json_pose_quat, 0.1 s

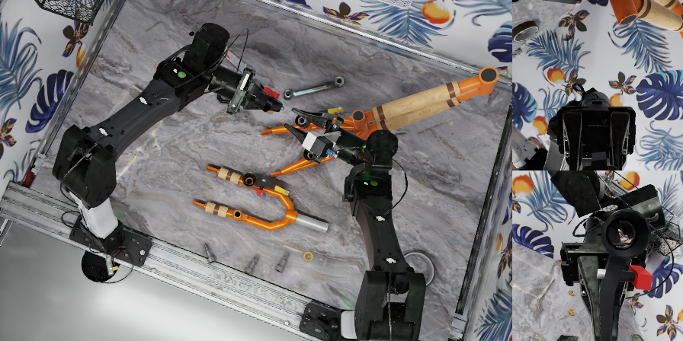R 358 -31 284, 13 99 1, 83 -12 54, 33. L 384 21 262, -1 -98 -21, 84 -12 53, 10. Camera 15 -73 1181, 23 8 -97, 35 -94 0
{"right": {"position": [0.358, -0.031, 0.284], "rotation": [0.299, -0.378, -0.592, -0.646], "gripper": 0.033}, "left": {"position": [0.384, 0.021, 0.262], "rotation": [0.549, 0.686, 0.370, -0.302], "gripper": 0.010}}

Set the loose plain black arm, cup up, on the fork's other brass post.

{"right": {"position": [0.360, -0.028, 0.284], "rotation": [0.302, -0.376, -0.593, -0.645], "gripper": 0.032}, "left": {"rotation": [0.550, 0.688, 0.367, -0.301], "gripper": 0.000}}
